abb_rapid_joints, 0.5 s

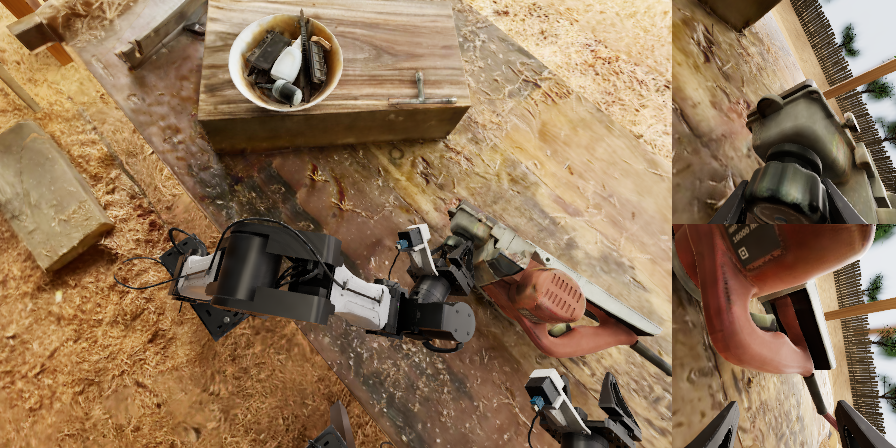R joints -29 95 42 20 -44 -94, 410 -318 124, 86 33 -39, 47 -21 86, 69. L joints -49 123 62 30 -60 -85, 420 -29 81, 93 24 -26, 35 -47 81, 53. Camera 130 -3 748, 20 22 -95, 78 -63 2
T_ROB_R: MoveAbsJ [-28.5,95.1,41.8,20.2,-44.3,-93.7], vmax, fine, tool0;
T_ROB_R: g_MoveTo 69.4;
T_ROB_L: MoveAbsJ [-48.8,122.8,61.8,29.7,-59.6,-85.3], vmax, fine, tool0;
T_ROB_L: g_MoveTo 52.7;

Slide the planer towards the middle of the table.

T_ROB_R: MoveAbsJ [-29.4,97.1,39.9,26.9,-50.5,-98.6], vmax, fine, tool0;
T_ROB_R: g_MoveTo 70.6;
T_ROB_L: MoveAbsJ [-48.4,121.4,61.9,28.2,-57.5,-86.7], vmax, fine, tool0;
T_ROB_L: g_MoveTo 42.0;
